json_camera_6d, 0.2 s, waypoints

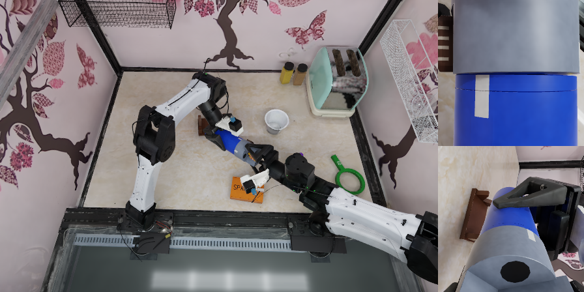R 106 29 769, -71 -45 55, -18 -63 -75, 73. L 36 -16 833, 49 78 38, -69 62 -38, 64. Camera 875, -2 -46 -89
{"right": {"position": [0.106, 0.029, 0.769], "rotation": [-0.682, 0.633, -0.366, -0.184, -0.633, -0.752], "gripper": 0.073}, "left": {"position": [0.036, -0.016, 0.833], "rotation": [0.534, 0.077, -0.842, -0.689, 0.617, -0.381], "gripper": 0.064}}

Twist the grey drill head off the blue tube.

{"right": {"position": [0.106, 0.030, 0.763], "rotation": [-0.665, 0.690, -0.285, -0.247, -0.563, -0.789], "gripper": 0.032}, "left": {"position": [0.034, -0.014, 0.833], "rotation": [0.540, 0.077, -0.838, -0.689, 0.612, -0.388], "gripper": 0.023}}
